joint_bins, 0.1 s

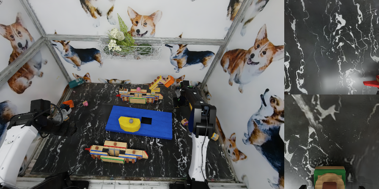R joints -5 138 115 -52 -3 -10, 529 -329 20, 26 4 -97, 14 -99 0, 53. L joints 15 67 60 -63 9 23, 249 343 167, 37 -6 -93, -16 -99 1, 92. Camera -49 -51 803, 65 0 -76, 2 -100 2

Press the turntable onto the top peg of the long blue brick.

128 128 129 128 128 128 147 128 128 128 128 128 128 253
